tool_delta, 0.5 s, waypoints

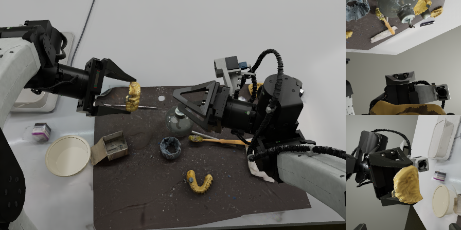R 18 500 331, -94 7 33, 15 96 23, 71. L -94 515 354, 87 49 6, 16 -40 90, 64. Camera 702, 0 86 51, 100 0 0

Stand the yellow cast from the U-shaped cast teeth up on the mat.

R524549490451509526510 L532502500533528534495
